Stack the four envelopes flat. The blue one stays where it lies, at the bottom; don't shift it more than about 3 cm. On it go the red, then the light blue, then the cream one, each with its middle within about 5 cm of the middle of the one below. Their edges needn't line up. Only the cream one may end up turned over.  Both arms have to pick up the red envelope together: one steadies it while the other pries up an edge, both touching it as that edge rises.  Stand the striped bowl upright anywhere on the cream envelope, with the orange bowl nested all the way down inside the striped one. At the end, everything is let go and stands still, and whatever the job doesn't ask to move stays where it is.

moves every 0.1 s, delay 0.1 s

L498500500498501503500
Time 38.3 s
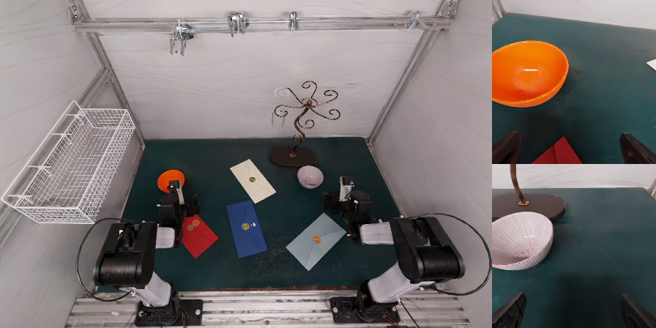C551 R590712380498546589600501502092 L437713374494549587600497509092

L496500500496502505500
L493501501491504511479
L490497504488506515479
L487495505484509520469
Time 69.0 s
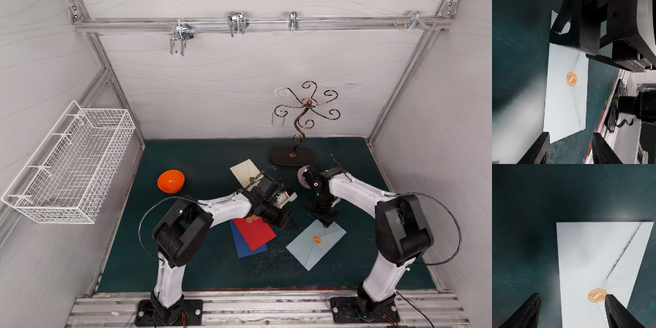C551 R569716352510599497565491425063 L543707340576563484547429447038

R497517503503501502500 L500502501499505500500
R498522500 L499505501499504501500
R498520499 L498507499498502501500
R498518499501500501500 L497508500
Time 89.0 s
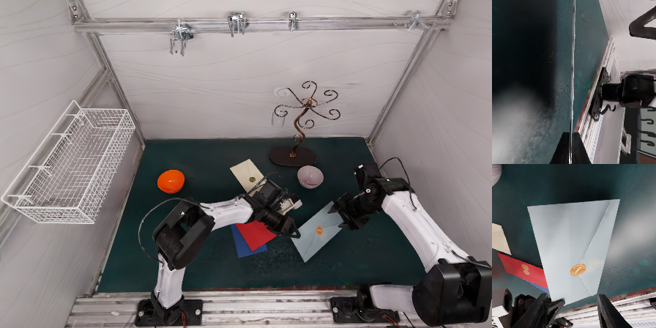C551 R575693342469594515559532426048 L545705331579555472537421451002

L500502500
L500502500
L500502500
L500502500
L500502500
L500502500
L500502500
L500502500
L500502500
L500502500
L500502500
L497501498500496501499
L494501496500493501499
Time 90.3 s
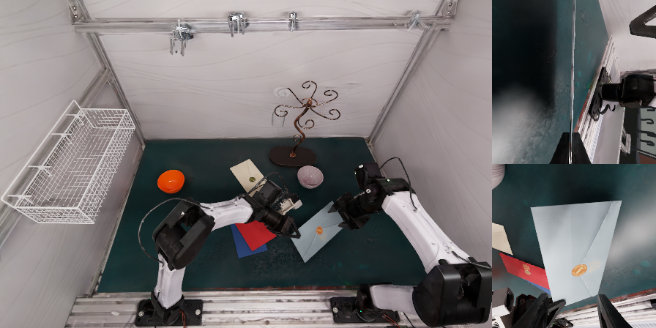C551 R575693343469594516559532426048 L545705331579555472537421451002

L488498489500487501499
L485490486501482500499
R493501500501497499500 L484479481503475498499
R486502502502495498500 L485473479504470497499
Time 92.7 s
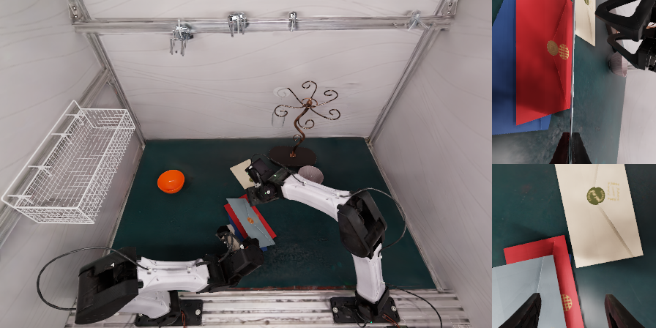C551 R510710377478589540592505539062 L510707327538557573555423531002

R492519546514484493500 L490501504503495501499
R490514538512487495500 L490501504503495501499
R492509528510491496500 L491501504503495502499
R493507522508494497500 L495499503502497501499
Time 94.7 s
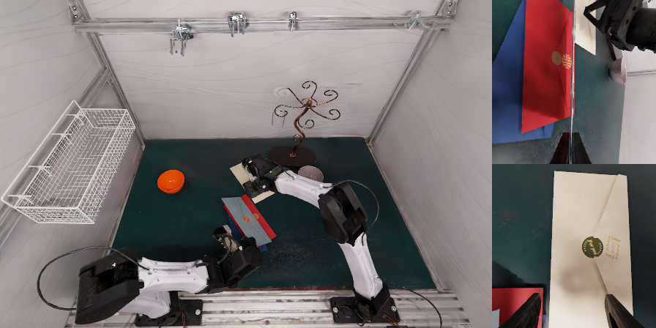C551 R507717390477585548584493553062 L507709328534555576555423532002

L494529496
L497520497
L501515498501500497499
L504509500501499497514
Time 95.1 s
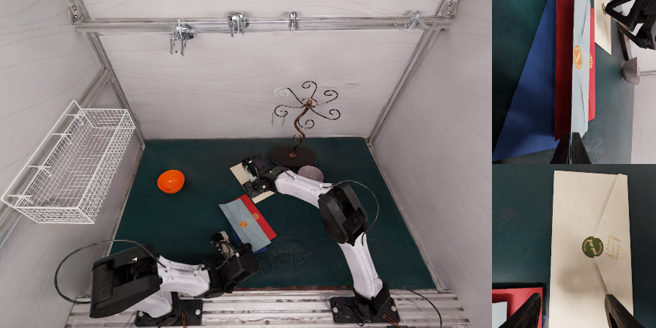C551 R507717390477585548584493553062 L504718327533556576556423532002

L505504502500499498511
L506498503500499498521
L507494503500499499512
L507494503500500499507
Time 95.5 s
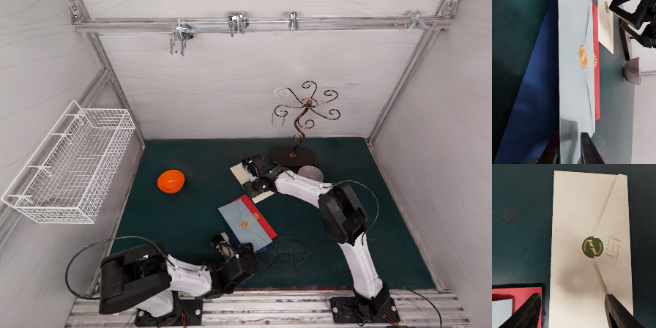C551 R507717390477585548584493553062 L504719327533555576555423532024

L507495503
L504497502
L504498501
L504498501
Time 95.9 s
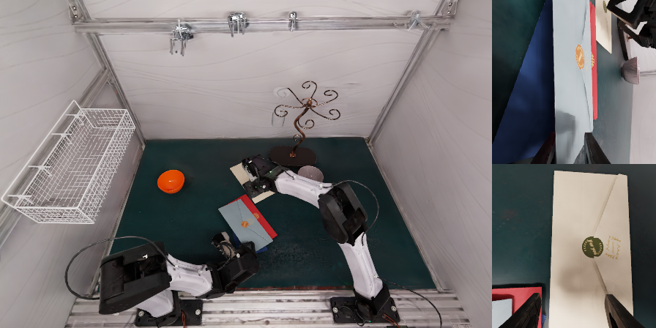C551 R507717390477585548584493553062 L505719327534555576555423532024

L505497501
L504498501
L503498500
L501501500
hold
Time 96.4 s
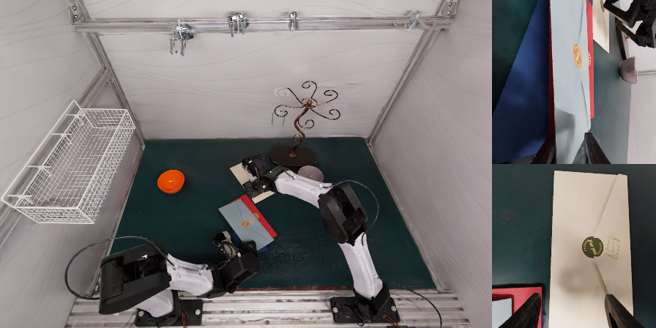C551 R507717390477585548584493553062 L506718328534555576554422532024

hold
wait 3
R499498501501500500500 L495498497
R497497504 L490496494
R494496508503500501500 L482490489
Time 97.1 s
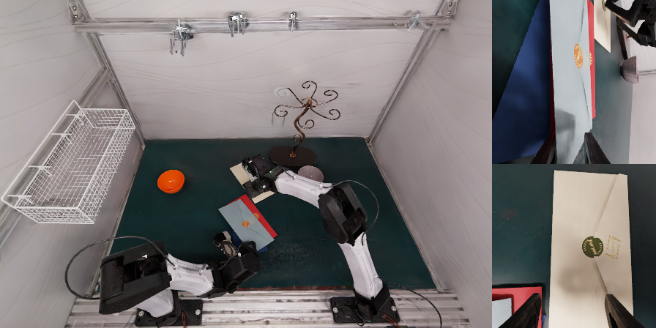C551 R507717390477585548584493553062 L506718327534556576555423532024

R492496512505501502500 L473486486
R493499511505501502500 L466484481
R494500511505501502500 L462484479500498503500
R495499510504501502500 L462480493498499504500
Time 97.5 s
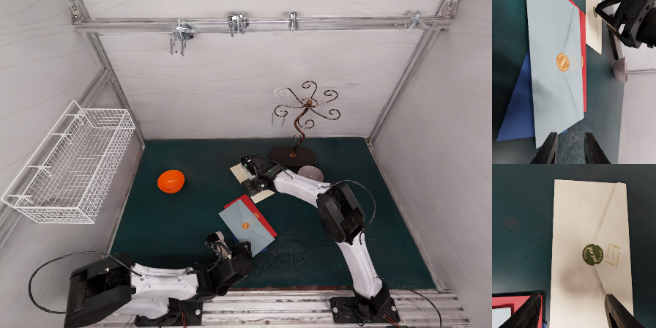C551 R506718393476584549584493553062 L500708323539552576550419530024

R495497509504501502500 L463480509496501505500
R496496508504501502500 L468481526495503506500
R497496507504501502500 L481479531494508506500
R498496506503501501500 L494478535494513504506
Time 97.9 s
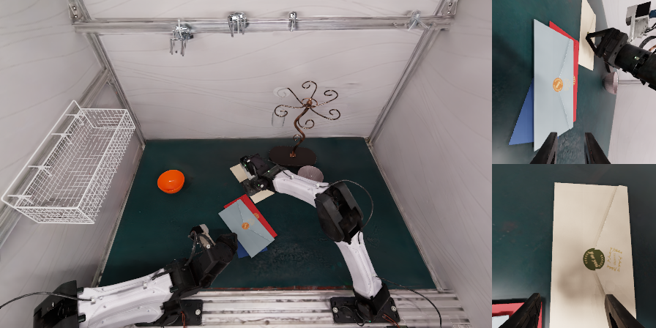C551 R505718394475583550585493553062 L488698331534553577547419535024

R499497505503501501500 L501479538495516502506
R499497505503501501500 L506483544495518500505
R499498504 L508483549496519498500
R500499502 L511484554497519496500
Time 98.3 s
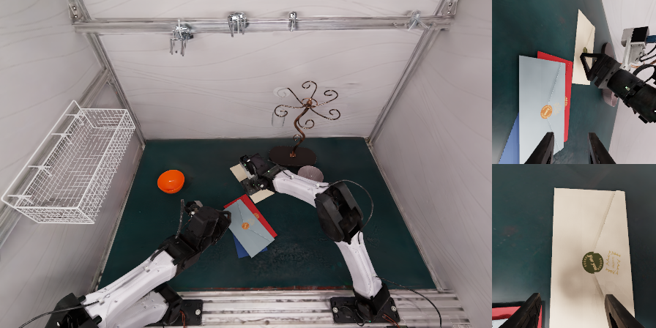C551 R504717395475581552585493552062 L484695348536563569552425541031

L512482558500518494500
L513485561501517493500
R501502498 L511490563502516493500
R502502498 L510497563502515494500
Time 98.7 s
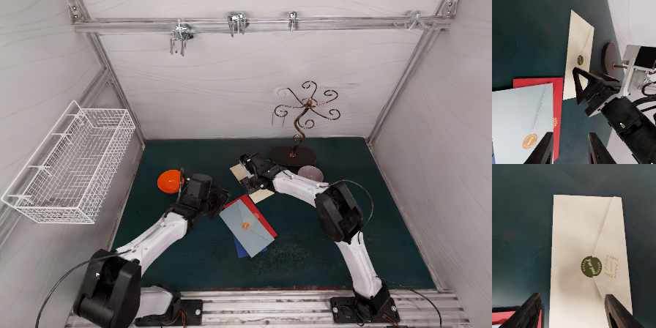C551 R504716396474581554585492552062 L483695369545565561553426541031

R502503498 L509502562502514494500
R502502498 L508508561502513494500
L507513561502512495500
L505515552501511495500
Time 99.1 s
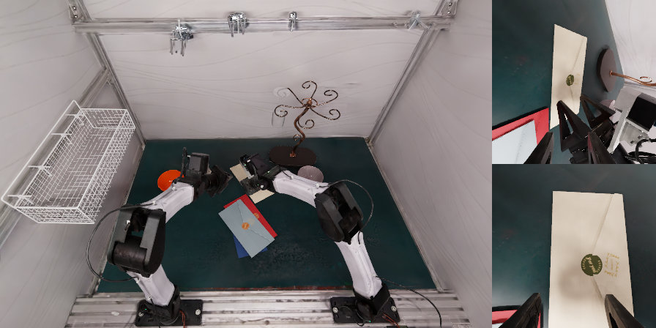C551 R504717395475581553585492552062 L484700390553565554553424538031

L505516544501510496500
L504513529500509497500
L504511520500507497500
L503507511500506498500
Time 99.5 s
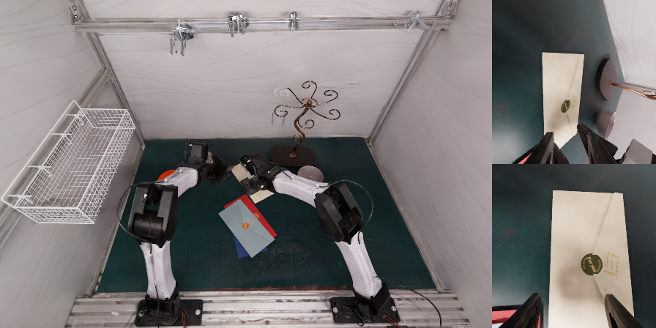C551 R504717395475581553585492552062 L484706403558564550553423536031

L503505506500504498500
L502502503501503498500
L502501502501503498500
L501500502501502499500
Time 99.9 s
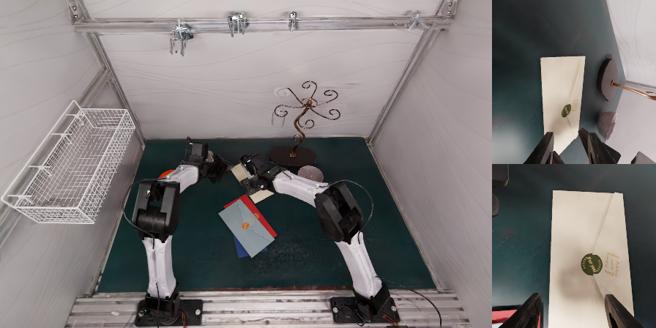C551 R504717395475581553585492552062 L484707404560564549553423535031

L501500502
hold
L501500501501502499505
hold
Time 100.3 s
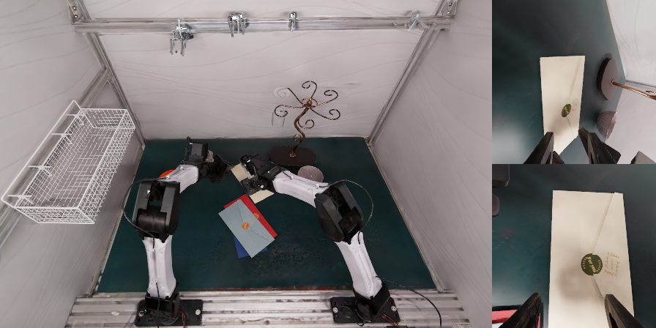C551 R504717395475581553585492552062 L484707404560563548553423534033

hold
hold
L501498501
R498503501 L500499502501502499500
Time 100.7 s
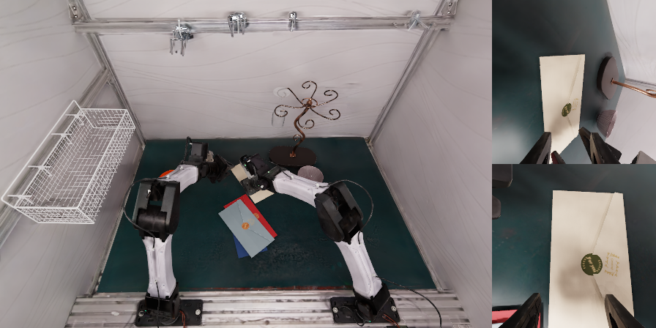C551 R504717395475581553585492552062 L484707404561563548553422534035

R496507502501500501500 L500500502501503499500
R495512501 L499501503501503499500
R496518501 L498502503
R496520500 L499503502
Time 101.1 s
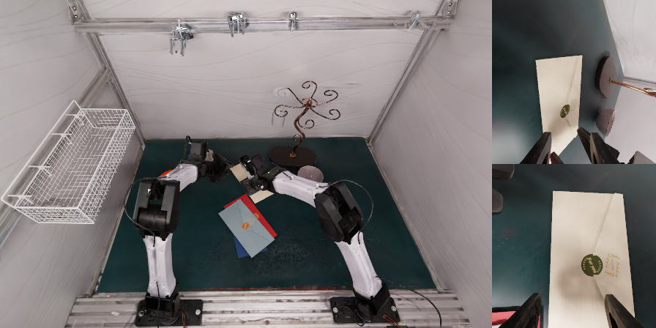C551 R504718395475581553585492552062 L484707406563561547553421531035

R496521500 L500504501
R496522500499500501500 L500505499500500500500
R497523499497500501500 L501506499
R498524497496499500500 L501507500
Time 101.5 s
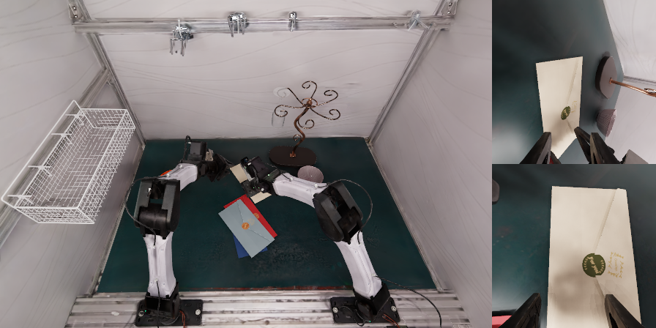C551 R504721395474580554585493552062 L484707407564561547553421530035

R500524496495499500500 L501510499
R501525495495499500500 L501512499
R502527494494499500500 L502513498
R505529495494500498496 L502514497
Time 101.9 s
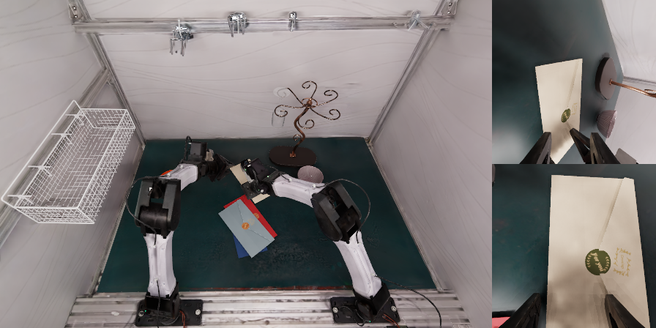C551 R505724394475582551585494552062 L484709407564561548553421530035

R509530496495500497500 L502514497
R513534496494500495491 L502516496
R517538495493500494493 L503517495
R518538494492500494491 L503518495
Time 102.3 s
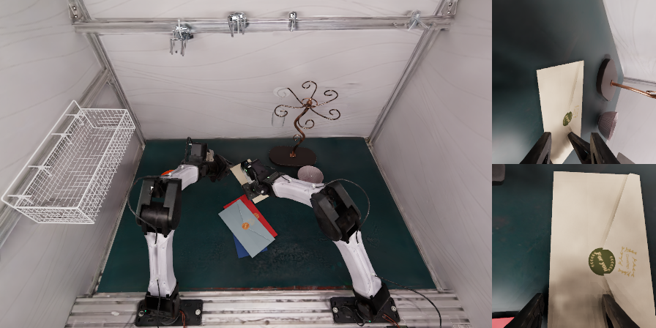C551 R504724394473581551585495553053 L484711408564560548553420529035

R518538494491500495494 L503518495
R516537492490500496492 L503517495
R514537491489500498493 L503517495
R512536489487500501491 L502516495
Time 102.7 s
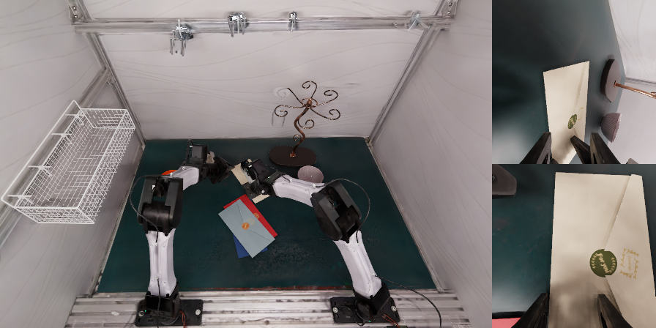C551 R504724394471581550584497554045 L484714408564560548553420529035

R510536488484501505493 L502516495
R509534487482501509493 L502516495
R508533487480501512500 L502516495
R508532487479502514495 L503515494
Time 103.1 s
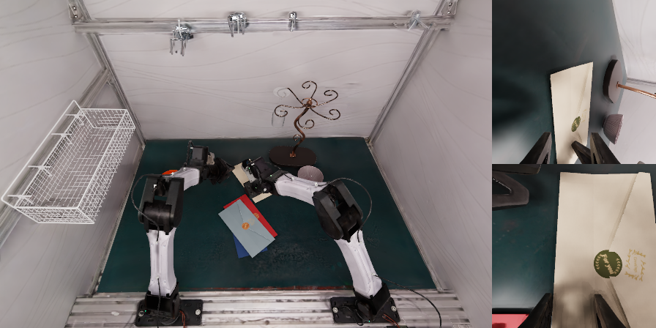C551 R503724394462581544583509555038 L484716409564560548553420529035

R508532487478502516500 L503514494
R508531487478502516495 L503513494
R507531487478502516495 L503513494497500501500
R507531487478502515504 L503512493497499501500
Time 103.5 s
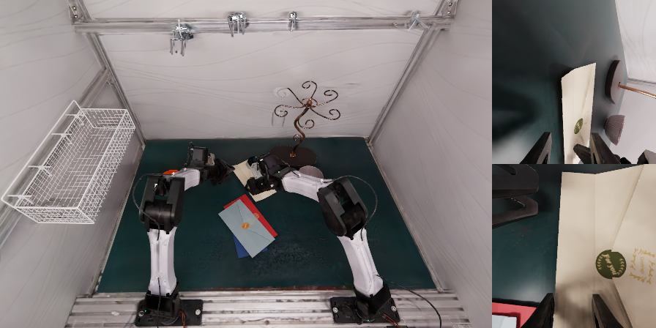C551 R503722394446577534579532552036 L484717409564560548553420529035

R507532488478502514500 L503512493497499501500
R509534488480503512500 L505510495497499501500
R511537489481503509500 L507511496497499501500
R512539490484503504500 L511511499496499501500
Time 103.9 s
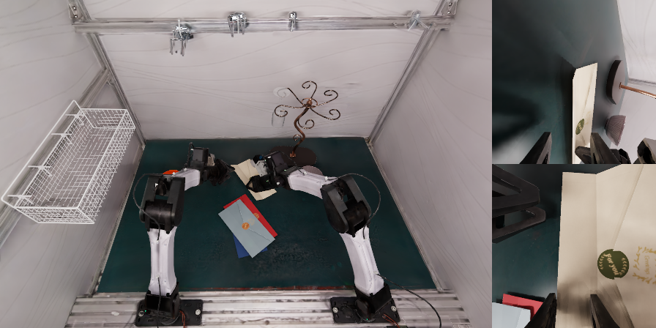C551 R504721394433570527572551547032 L484718409564560548553421529035

R512541490487502498500 L515510502497498501500
R512541489488502495500 L519506505497498501500
R511541489489502494500 L521504507497498501500
R512541489489502494500 L523502509498498500500
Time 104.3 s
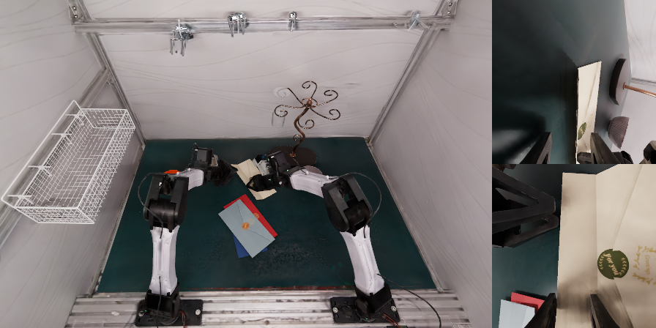C551 R504721394431568525570554546032 L489720410564561547554421529035

R512542489489502494500 L523503510497497500500
R512542490489502494500 L520506506497498500496
R512542490489502494500 L516506505497498501500
R512542490489502494500 L508508500498498501482
